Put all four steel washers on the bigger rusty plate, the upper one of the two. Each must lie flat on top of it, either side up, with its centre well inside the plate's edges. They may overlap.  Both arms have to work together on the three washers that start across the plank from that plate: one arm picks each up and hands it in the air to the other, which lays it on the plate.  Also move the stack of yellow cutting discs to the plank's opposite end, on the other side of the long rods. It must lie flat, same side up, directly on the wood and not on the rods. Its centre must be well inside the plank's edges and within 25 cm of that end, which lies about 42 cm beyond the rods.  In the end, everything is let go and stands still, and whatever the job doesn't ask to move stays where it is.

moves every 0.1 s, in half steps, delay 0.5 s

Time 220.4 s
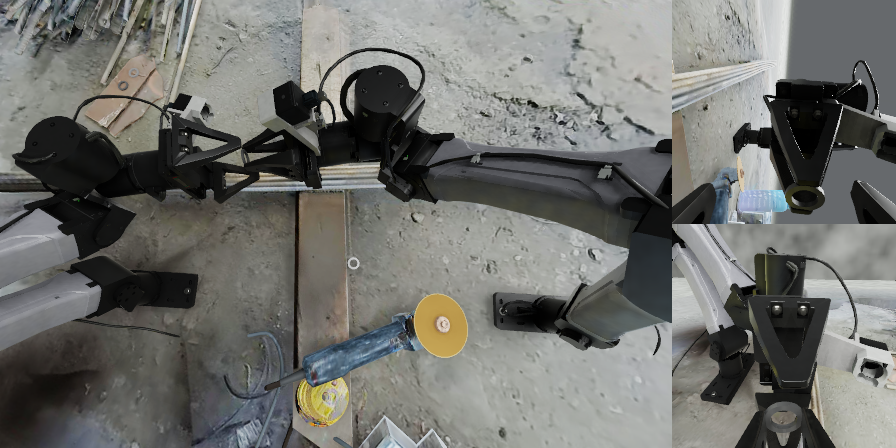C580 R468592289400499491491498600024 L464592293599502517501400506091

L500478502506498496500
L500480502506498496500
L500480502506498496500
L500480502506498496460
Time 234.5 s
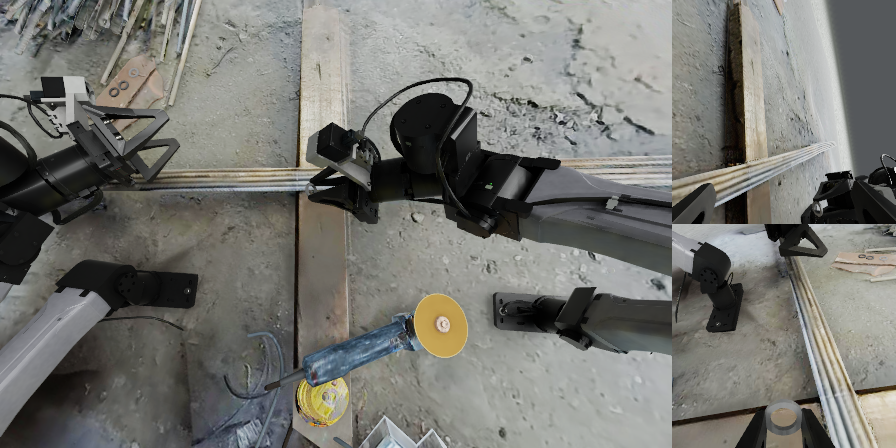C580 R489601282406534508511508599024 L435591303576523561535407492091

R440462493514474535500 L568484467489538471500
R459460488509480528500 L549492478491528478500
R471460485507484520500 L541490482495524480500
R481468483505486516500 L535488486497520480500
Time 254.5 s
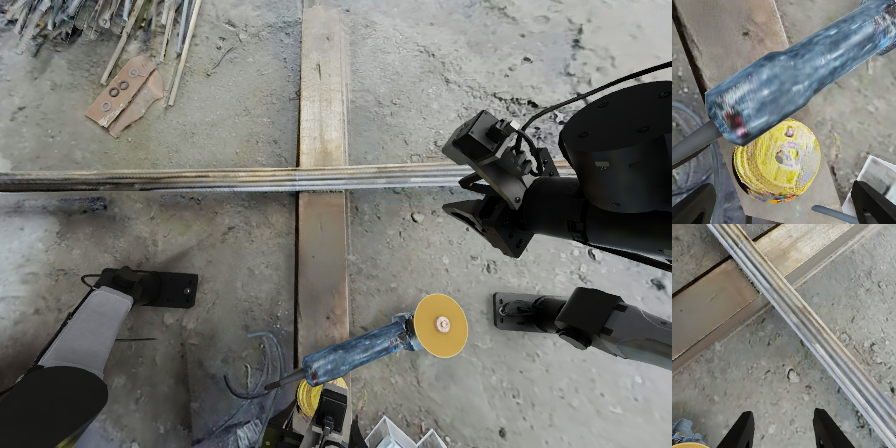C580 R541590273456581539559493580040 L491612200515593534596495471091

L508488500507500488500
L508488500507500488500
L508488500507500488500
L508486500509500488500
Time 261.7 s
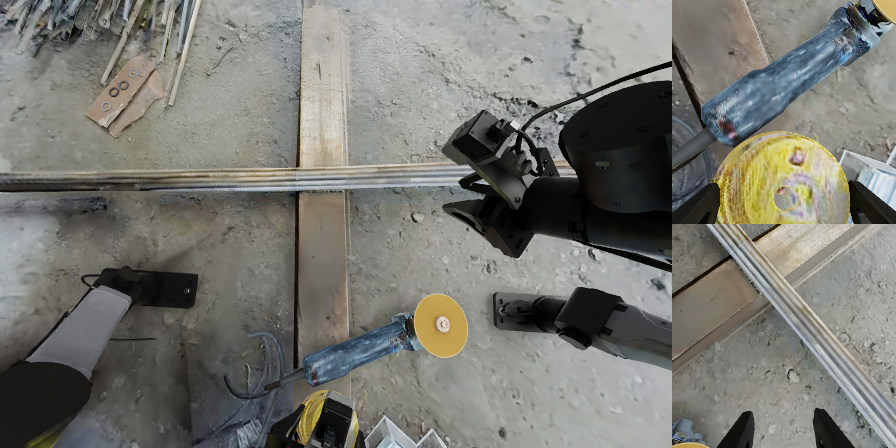C580 R541590273456581539559493580040 L494603203524591533593487466084

L472460593494506510490
L474466593492506510490
L474472591493506512490
L472478591493506512490
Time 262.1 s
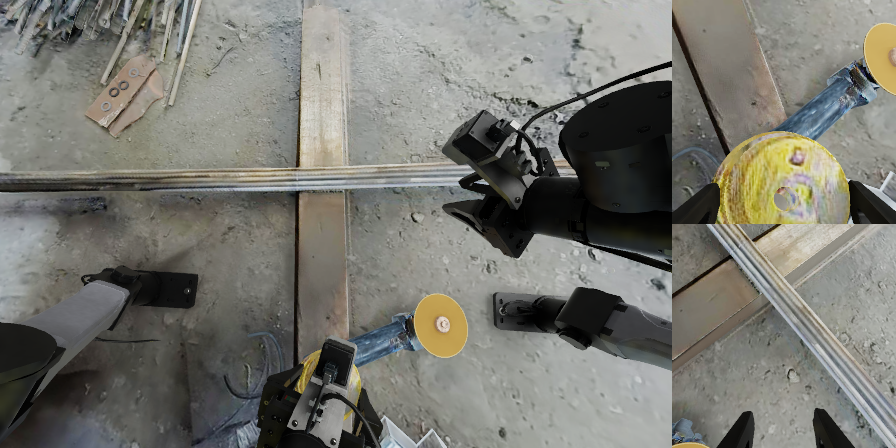C580 R541590273456581539559493580040 L494596219523592532594488468084

L472480589493506512490
L472484587491506512490
L474482585490506510490
L476484585488506511490
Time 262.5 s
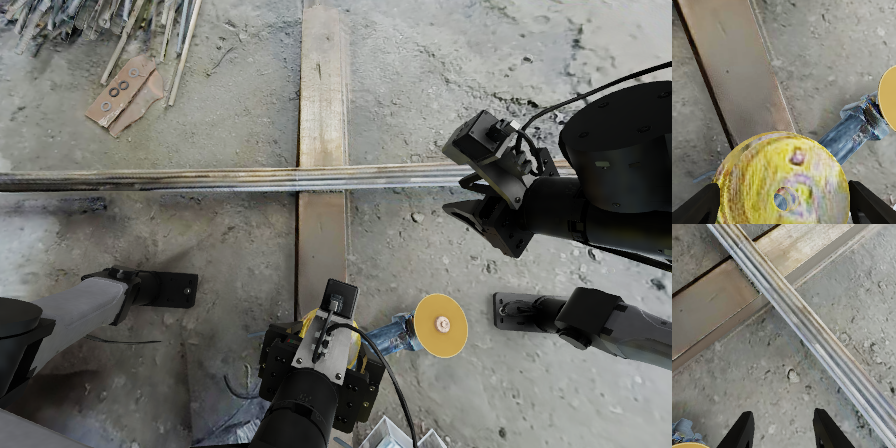C580 R541590273456581539559493580040 L494594234518593532595492470084

L476488583488506509490
L480490583488506507490
L484494581490506502490
L490496579490508498490
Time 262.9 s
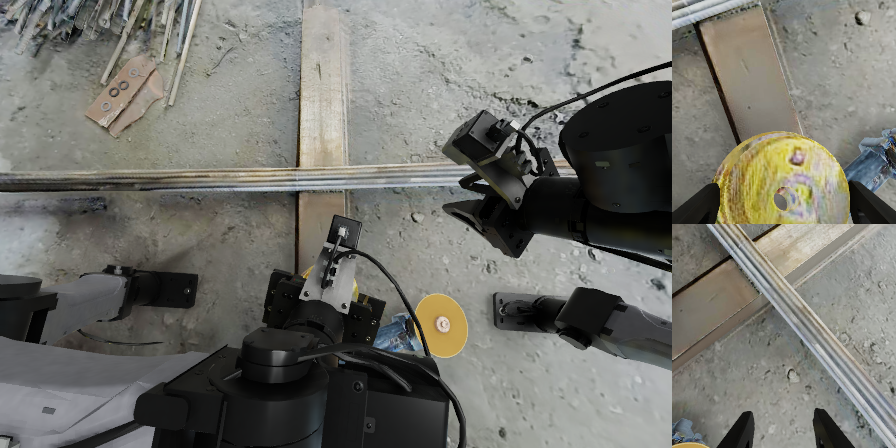C580 R541590273456581539559493580040 L493595250511595531596498472084

L496500580490508494490
L502502582492508490490
L506504584493508488490
L510504584495510486490
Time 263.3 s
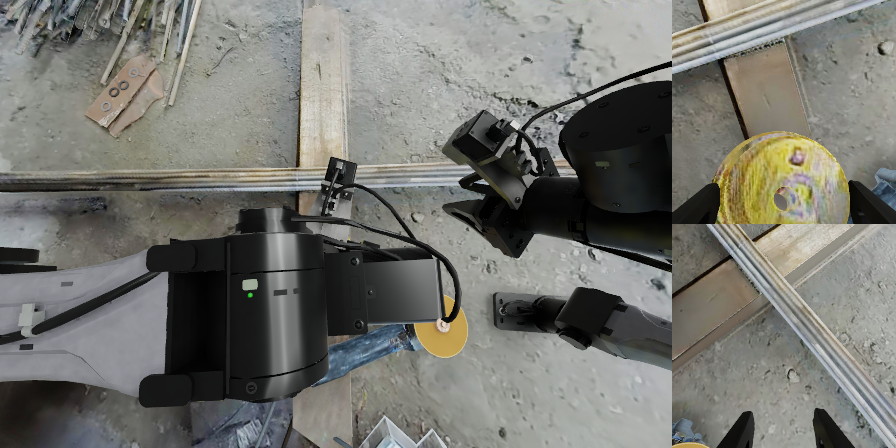C580 R541590273456581539559493580040 L491595265506596528596502474084

L514506585495510486490
L514508587495512486490
L516510589497512486490
L520506589499514484490
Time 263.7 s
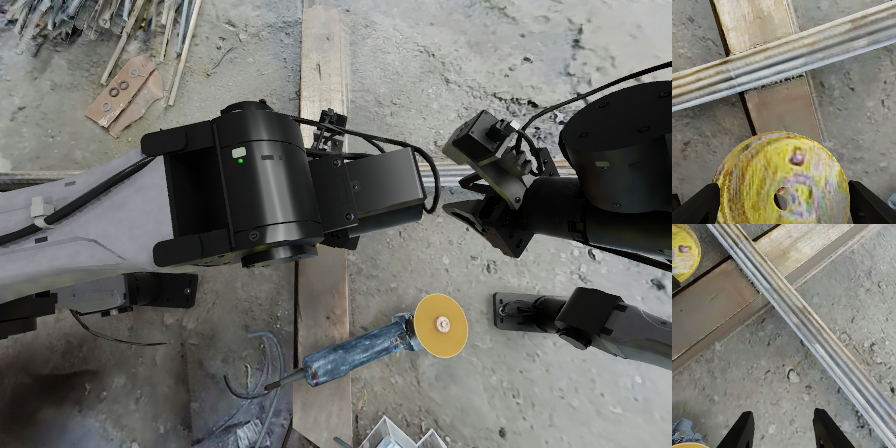C580 R541590273456581539559493580040 L488596278504596526597503475084

L522498591501514482490
L524494593503514482490
L527490597505516480490
L527488599507516480490
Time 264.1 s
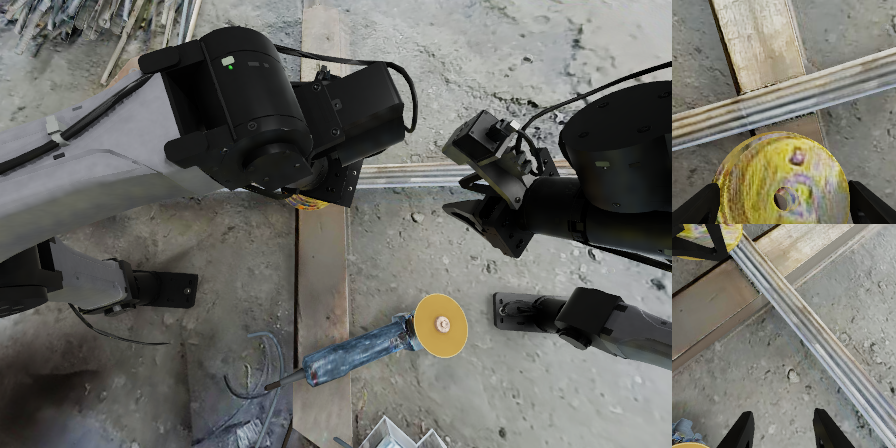C580 R541590273456581539559493580040 L487599292506597525597501475084

L527488599507518480490
L527486601509518480490
L525486601509518480490
L525486601511520479490
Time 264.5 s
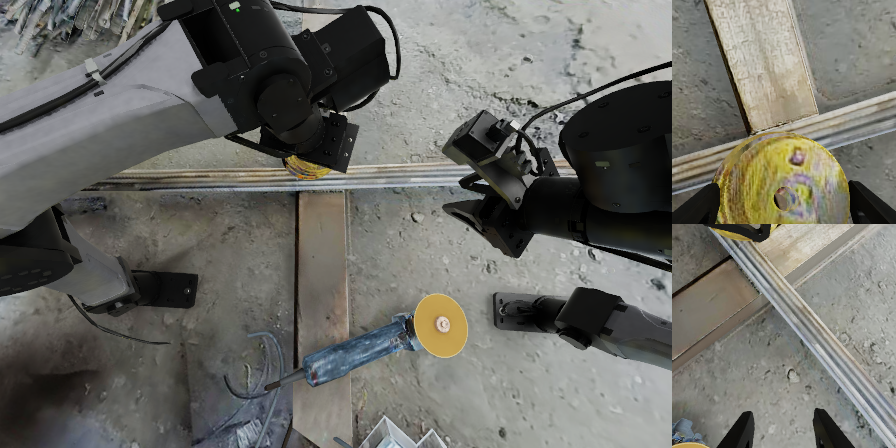C580 R541590273456581539559493580040 L486603306507597524596500473084

L523486603511520479490
L525484603513522479490
L525484605513522481490
L523484605515522481490
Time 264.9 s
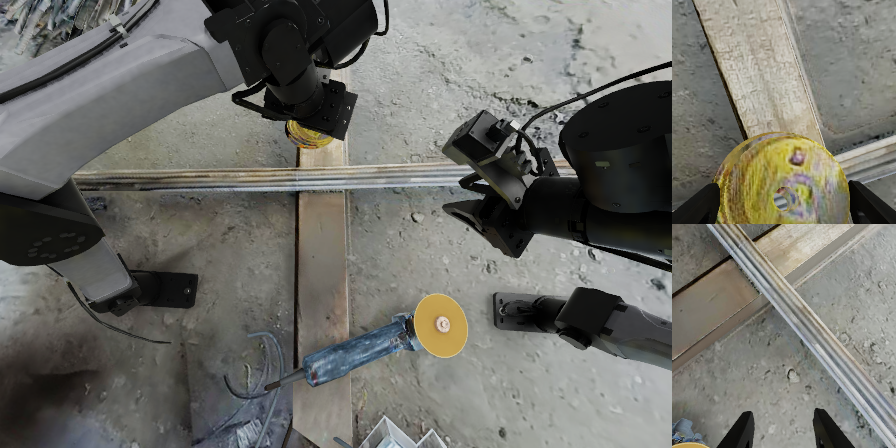C580 R541590273456581539559493580040 L486605320511596526595498469084

L521484605515522483490
L517488597517524483490
L515492595519524483490
L510504588517526485490
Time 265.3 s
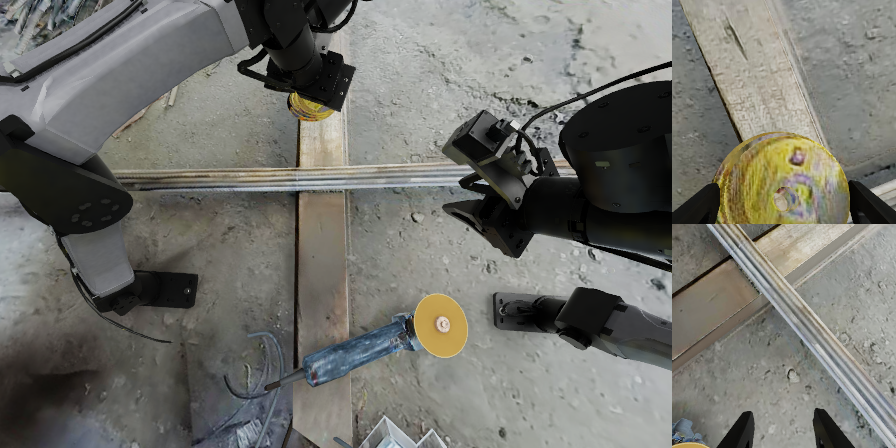C580 R541590273456581539559493580040 L487607334515595527593496464084

L520508593521526483490
L524520589521528483490
L526526581519528485490
L525508563517524483490
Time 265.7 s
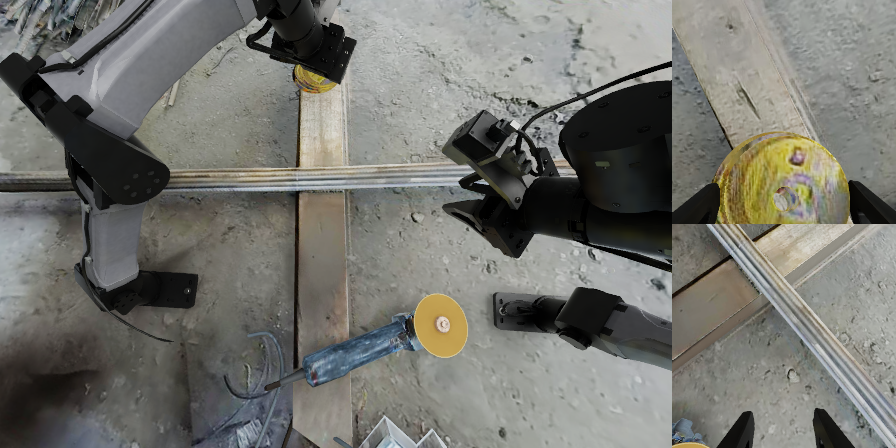C580 R541590273456581539559493580040 L488610349519593532590496457084

L525508553517520483490
L524502547517516481490
L524506545517514483490
L522486541517512481490
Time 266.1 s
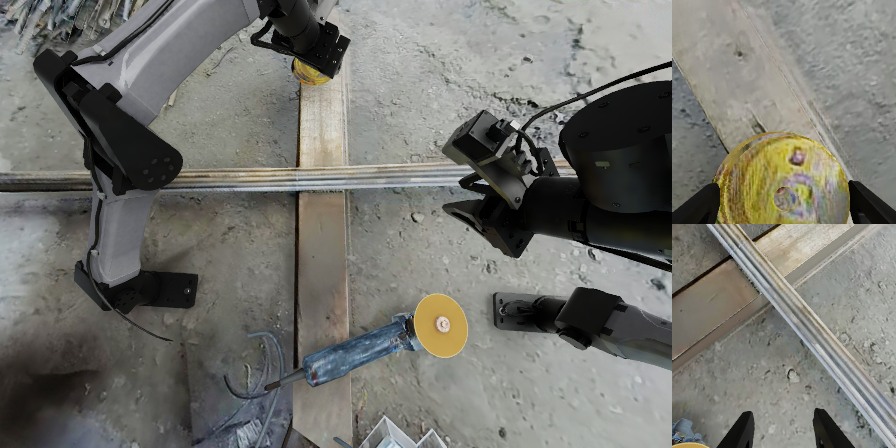C580 R541590273456581539559493580040 L486618359521592533586498450084

L522480543517510481490
L518484539513508481490
L518482537513506481490
L516488535511506483490
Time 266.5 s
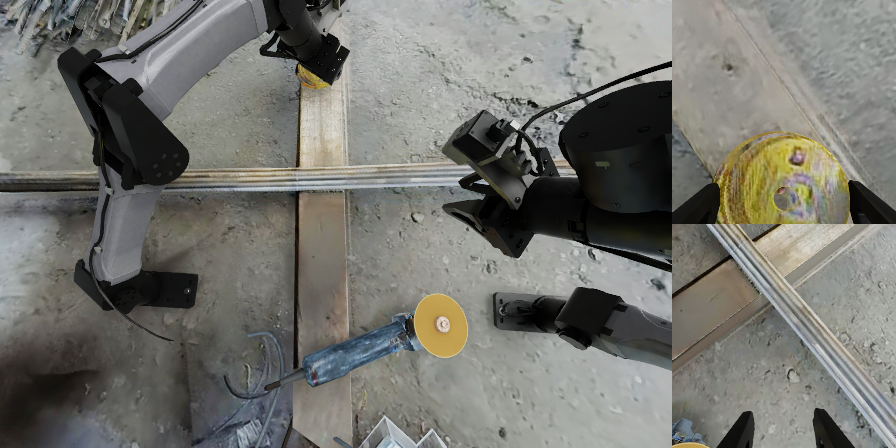C580 R541590273456581539559493580040 L487627363523592533582500443084

L514486531509506486490
L514492533509504486490
L514498533509504486490
L514504535509504486490
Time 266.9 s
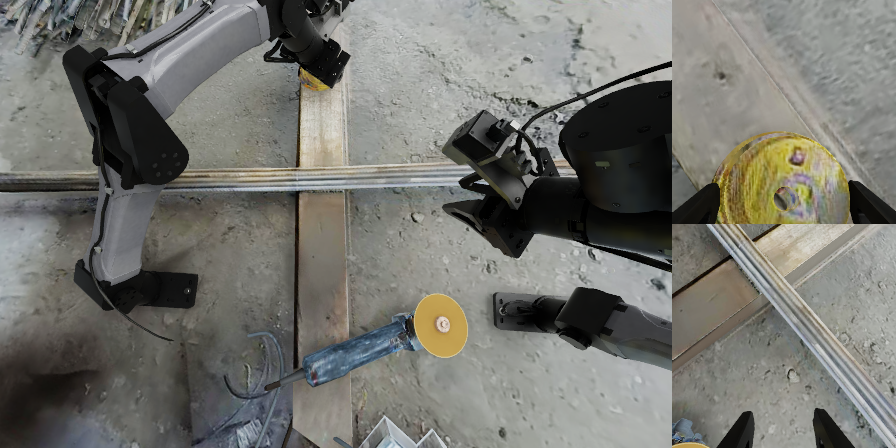C580 R541590273456581539559493580040 L488629365524591535582500442084

L514506535509504486490
L514504535509504486490
L514506535509504486490
L514504535509504486490
L514506535509504486490
L514506535509504486490
L514506535509504486490
L514506535509504486490
L514504535509504486490
L514504535509504486514
L514504535509504486508
L514504535509504486507
L512504531507504486500
L510504532507504488500
L509504528505504488500
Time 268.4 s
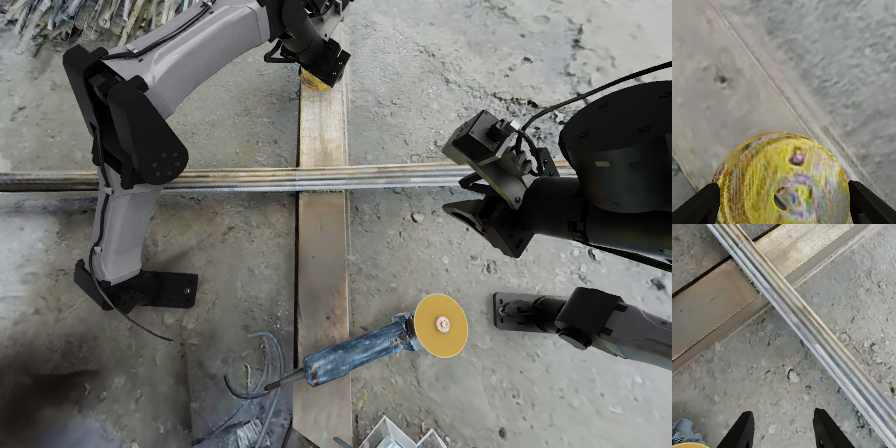C580 R541590273456581539559493580040 L488629365525590535582500442084

L509504528508504490500
L509504528508504490500
L503482518508504490500
L496460506508504490500
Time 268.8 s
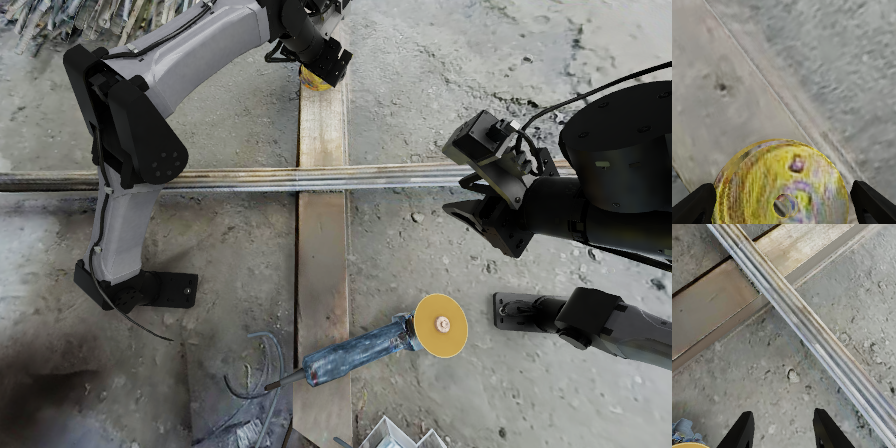C580 R541590273456581539559493580040 L489629366527589536581499442090

L485420489508504490500
L473384471506502490500
L464354460504500492500
L476360469506502492500
L480350463508502490500
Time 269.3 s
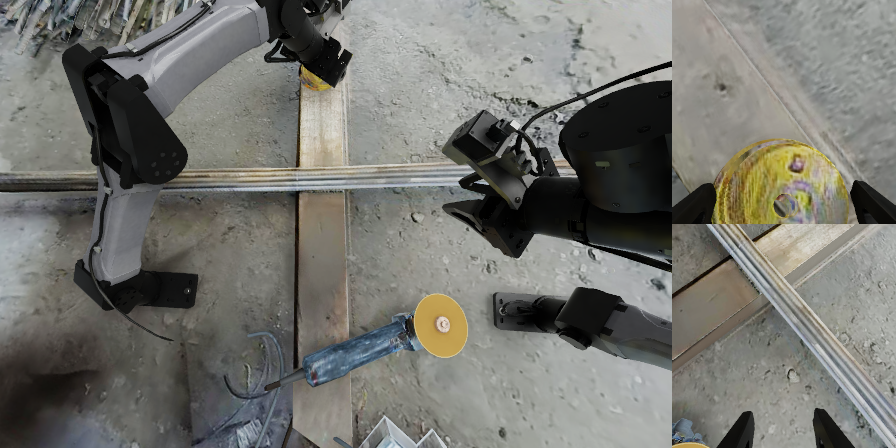C580 R541590273456581539559493580040 L489629366527589536581499442090

L484390467504502494500
L487418471
L491438476
L495444480
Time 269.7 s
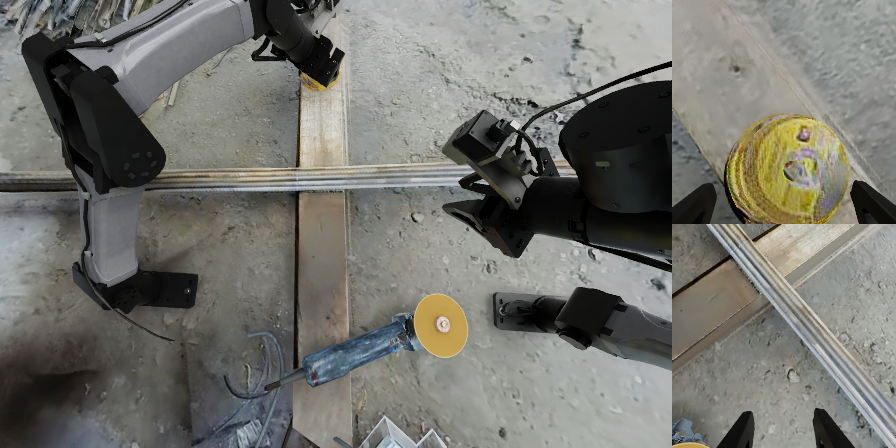C580 R541590273456581539559493580040 L484621363528589537581498442090

L497442484504502494500
L497440484504502494500
L499440486504502494500
L499438486504502494500
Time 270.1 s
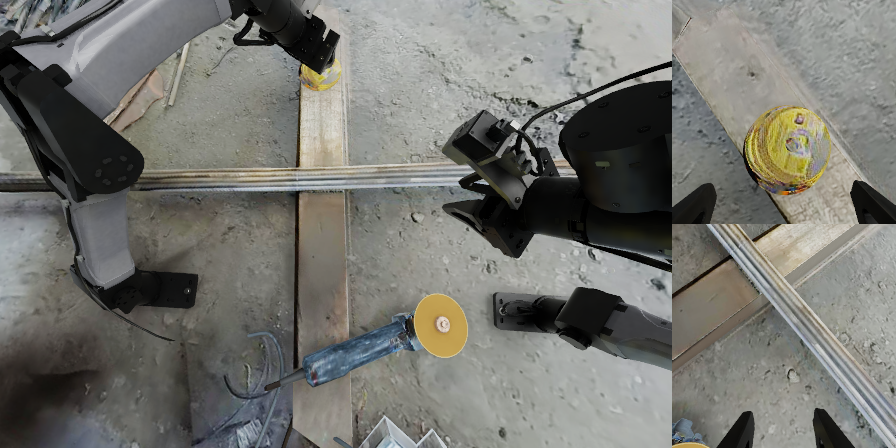C580 R541590273456581539559493580040 L483614361529588538581498442090

L499438486504502494500
L499438486504502494500
L499438488506502492500
L499438488506502492500
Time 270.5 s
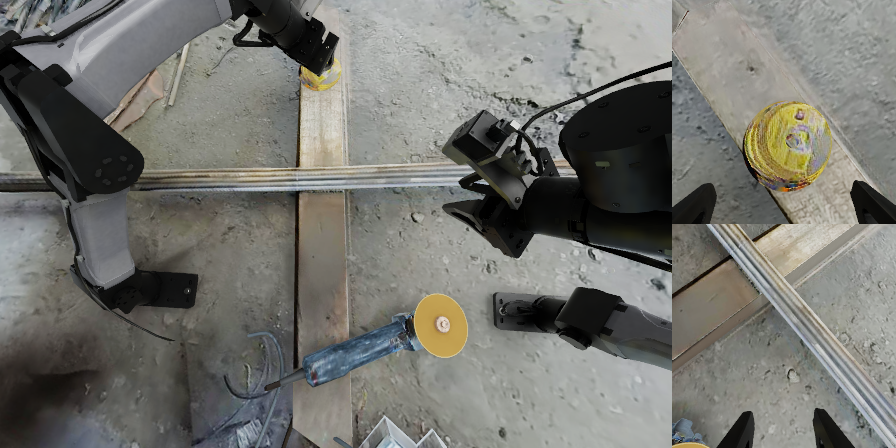C580 R541590273456581539559493580040 L483614361528589537581498442091

L499436488506502492500
L502432490506502492500
L504432492508502492500
L504432492508502492500
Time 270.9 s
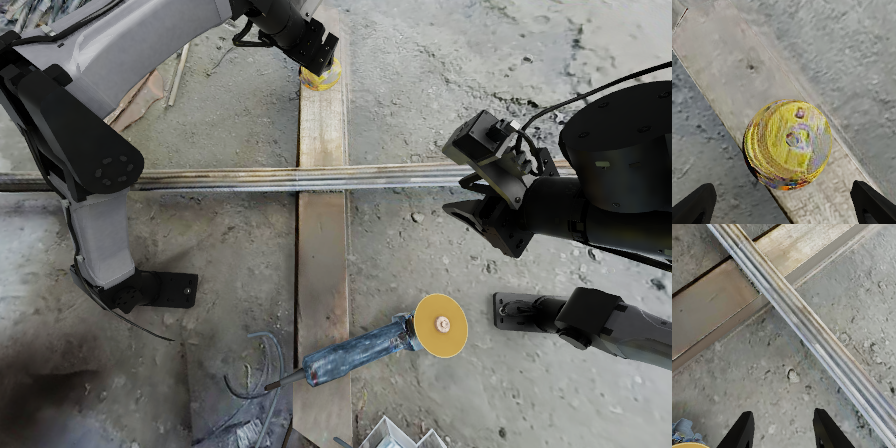C580 R541590273456581539559493580040 L483615360528589536581498442091

L502432492508502492500
L502430492508502492500
L502430492508502492500
L502432492508502492500
L502432492508502492500
L502432492508502492500
L502430492508502492500
L504432490508502492500
L502434492506502492500
L502442492506502492500
L502446492504502494500
L502446492504502494500
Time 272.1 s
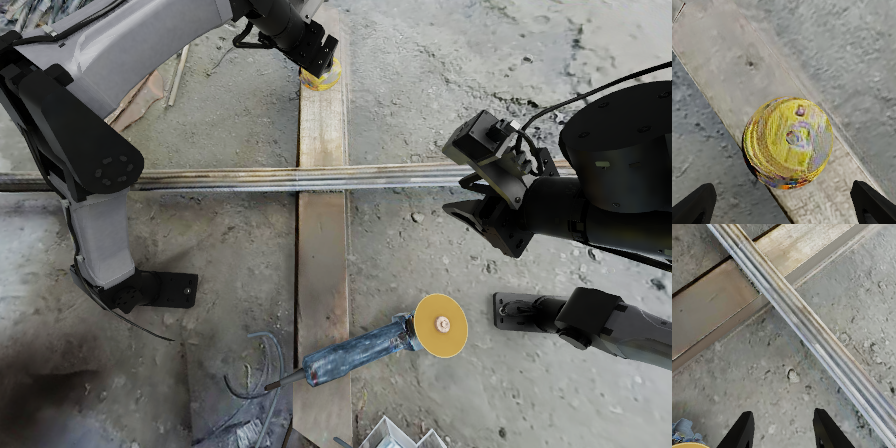C580 R541590273456581539559493580040 L482615360528589536581498442091

L502446492506502494500
L504446494506502494500
L504446494506502492500
L504444494506502492500
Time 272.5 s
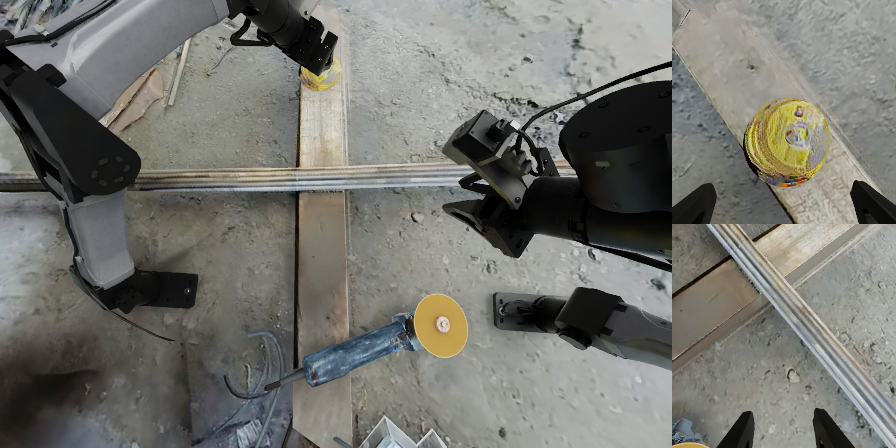C580 R541590273456581539559493580040 L482613360528589537581498442091

L504444494506502492500
L504444494506502494500
L502444494506502494500
L502444494506502494500
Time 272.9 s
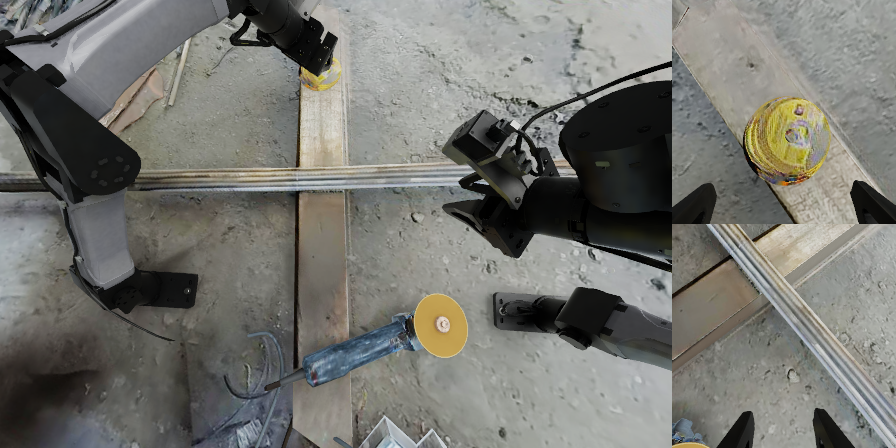C580 R541590273456581539559493580040 L482614360528589536581498442091

L502444494506502494500
L504444494506502494500
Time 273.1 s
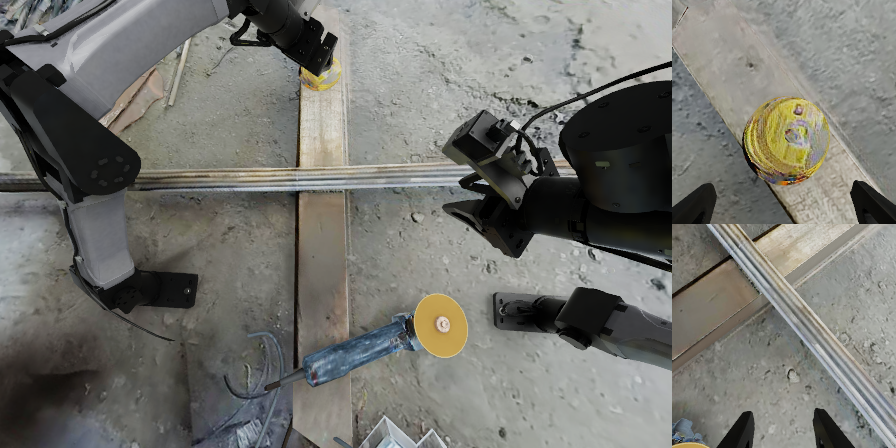C580 R541590273456581539559493580040 L482614360528589536581498441091

done
